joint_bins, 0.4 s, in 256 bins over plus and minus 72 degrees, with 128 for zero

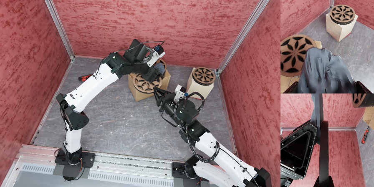R joints 41 52 37 16 1 90, 267 -75 320, 77 64 1, 1 1 -100, 9. L joints -43 111 130 -57 5 4, 366 -64 341, 50 -59 -63, -77 -64 -1, 74. Camera -159 -31 904, 56 3 -83, 10 -99 3

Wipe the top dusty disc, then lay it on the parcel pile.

128 128 127 128 128 128 0 130 101 90 139 128 129 86
